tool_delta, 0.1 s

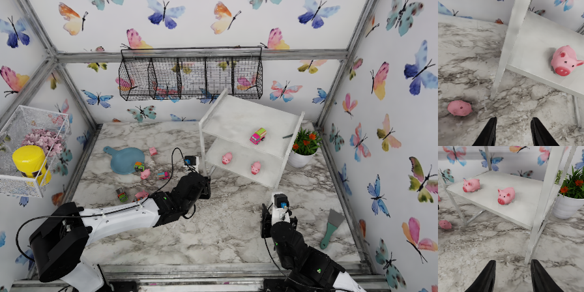R 162 709 332, -11 34 93, 99 0 11, 37. L -58 737 453, 30 51 81, 95 -27 -18, 36. Camera 893, 0 77 63, 100 0 0

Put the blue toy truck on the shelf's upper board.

R500500500500500500499 L508474490512495471501
